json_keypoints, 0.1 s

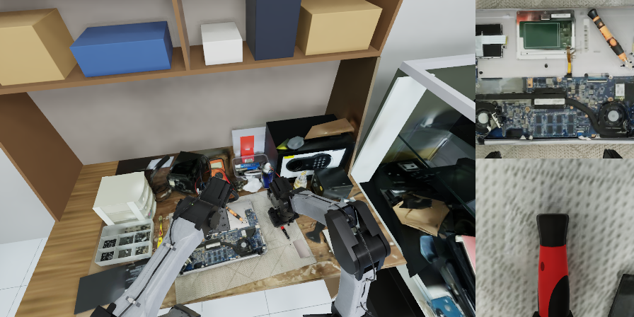R 356 -95 17, 22 8 -97, 35 -94 0, 14. L 258 153 203, 41 9 -91, 20 -98 -1, 64. Camera -91 56 866, 69 0 -73, -3 -100 -3
{"right": {"points": [329.3, -104.5, 134.0, 350.3, -79.0, 17.4, 361.9, -110.5, 17.5]}, "left": {"points": [208.8, 142.2, 312.0, 266.3, 112.2, 202.8, 249.6, 194.2, 203.5]}}

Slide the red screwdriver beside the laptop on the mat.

{"right": {"points": [342.7, -99.4, 152.4, 366.3, -80.8, 35.8, 373.1, -99.6, 35.9]}, "left": {"points": [209.0, 142.1, 312.1, 266.4, 112.0, 202.7, 249.6, 194.4, 203.6]}}
